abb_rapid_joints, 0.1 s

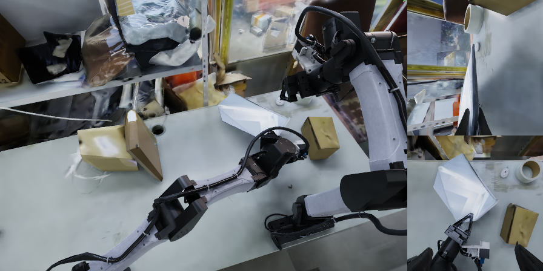R joints -13 78 99 -84 -7 -12, 280 -352 312, 46 3 -89, 2 -100 -2, 92. L joints -74 158 133 1 -38 62, 296 -334 93, 80 -51 -32, -37 -1 -93, 7. Camera -103 32 798, 54 -16 -83, -28 -96 0
T_ROB_R: MoveAbsJ [-12.8,78.3,98.7,-84.1,-6.7,-11.7], vmax, fine, tool0;
T_ROB_R: g_MoveTo 91.8;
T_ROB_L: MoveAbsJ [-73.9,158.4,132.7,1.0,-38.4,62.0], vmax, fine, tool0;
T_ROB_L: g_MoveTo 7.4;

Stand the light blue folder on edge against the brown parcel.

T_ROB_L: MoveAbsJ [-74.0,158.3,133.4,0.0,-38.9,61.4], vmax, fine, tool0;
T_ROB_L: g_MoveTo 0.0;
